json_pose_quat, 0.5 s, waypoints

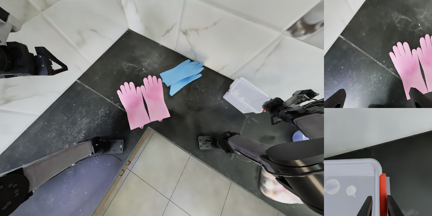R 188 -590 109, 52 -47 -71, -73 -68 -9, 23. L 272 357 318, 47 0 -88, 3 -100 2, 92. Camera 55 5 566, 28 -3 -96, -4 -100 2
{"right": {"position": [0.188, -0.590, 0.109], "rotation": [0.111, 0.842, -0.385, 0.362], "gripper": 0.023}, "left": {"position": [0.272, 0.357, 0.318], "rotation": [0.005, 0.969, 0.018, 0.245], "gripper": 0.092}}

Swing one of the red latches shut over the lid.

{"right": {"position": [0.186, -0.590, 0.125], "rotation": [0.109, 0.845, -0.387, 0.353], "gripper": 0.030}}
